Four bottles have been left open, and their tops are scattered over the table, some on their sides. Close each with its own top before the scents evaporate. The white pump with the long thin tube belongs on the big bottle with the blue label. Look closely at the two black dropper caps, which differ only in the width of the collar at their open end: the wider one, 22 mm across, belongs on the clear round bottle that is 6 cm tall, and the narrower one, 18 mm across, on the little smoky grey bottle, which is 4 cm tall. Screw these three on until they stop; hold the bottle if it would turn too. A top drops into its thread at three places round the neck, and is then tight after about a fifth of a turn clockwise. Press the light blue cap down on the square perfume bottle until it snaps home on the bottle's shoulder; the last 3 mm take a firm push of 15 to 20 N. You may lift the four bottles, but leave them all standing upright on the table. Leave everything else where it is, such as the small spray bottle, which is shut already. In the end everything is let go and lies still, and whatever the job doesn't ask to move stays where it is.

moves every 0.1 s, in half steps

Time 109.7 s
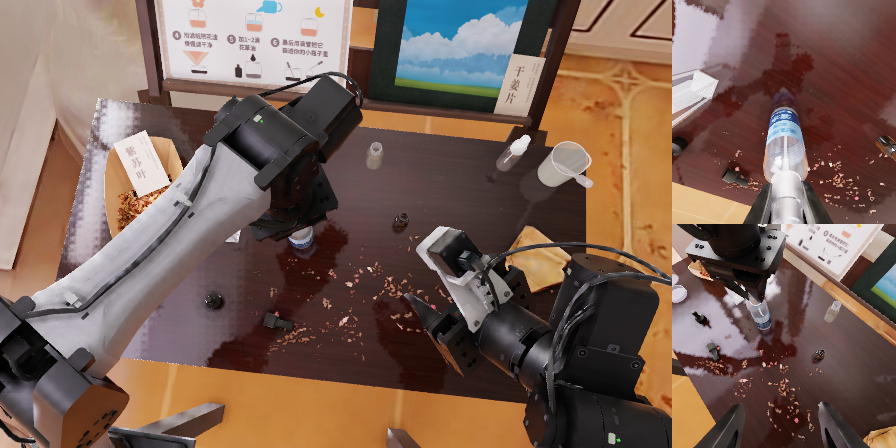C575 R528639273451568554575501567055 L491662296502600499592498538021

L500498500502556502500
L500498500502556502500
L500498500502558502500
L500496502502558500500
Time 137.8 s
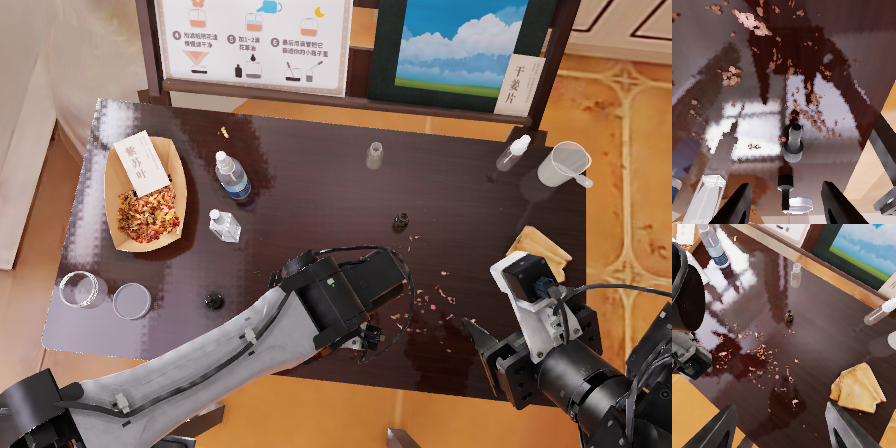C575 R545639266466573559586500551066 L484676265470595508478501402052

L469492495504512513500
L471492495504512513500
L470492493502508512500
L470490491500506510500
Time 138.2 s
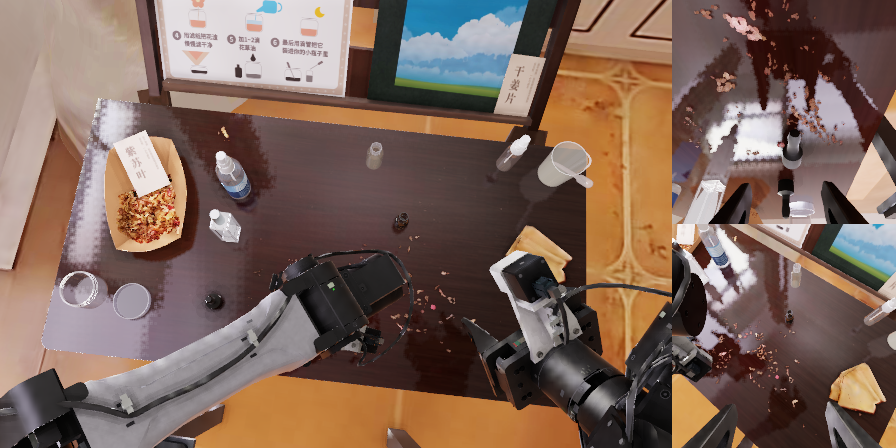C575 R545639266466573559586500551066 L484677265470595509477502403051

L470488491500504510500
L470486491500504510500
L470486491500504510500
L468484491500504510500
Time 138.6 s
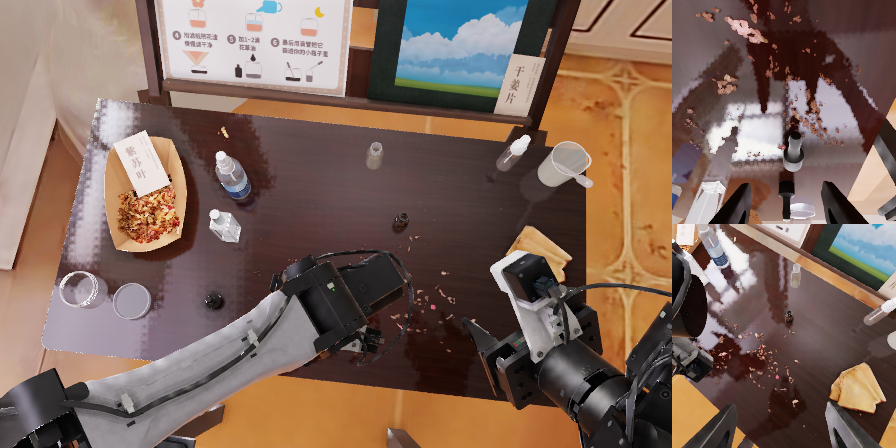C575 R545639266466573559586500550066 L484678265470595509477502403051

L468484491500506512500
L468484491500506512500
L468484491500504512500
L468484489500504510500
L468484489500504510500
L468484489500504510500
L470482491500504510500
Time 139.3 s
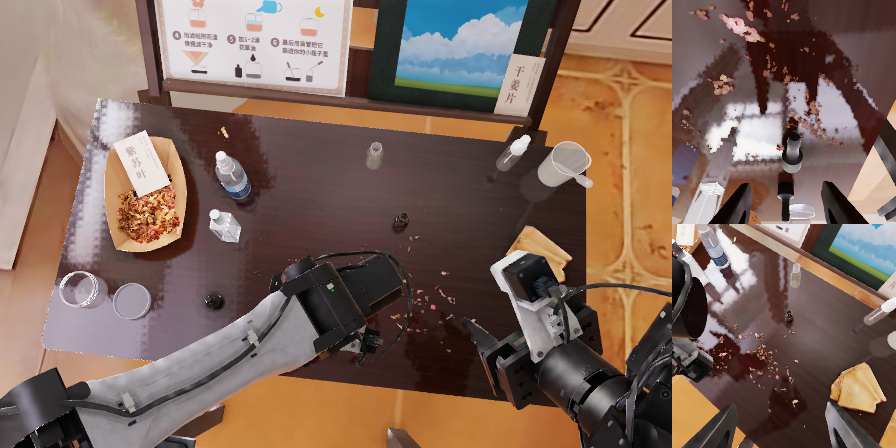C575 R545639266466573559586500550066 L484678265470595509477502403051

L470480491500506510500
L472480492500504510500
L474480492500504510500
L460468490500508514500
L445458489499510518500
L444458491499508518500
